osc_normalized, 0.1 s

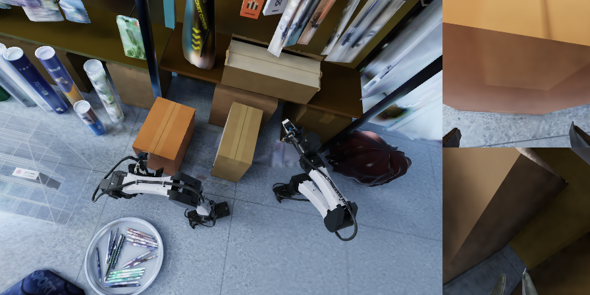R 295 -221 240, 98 5 -17, 15 -80 58, 13. L 240 439 179, 60 -51 -62, -52 -83 19, 92. Camera -118 380 1186, 34 -24 -91, -29 -95 15

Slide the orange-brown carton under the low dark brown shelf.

[0.052, 0.015, -0.050, -0.075, -0.035, 0.011, 1.00, 0.000, 0.000, 0.000, 0.005, 0.002, -0.001, -1.00]
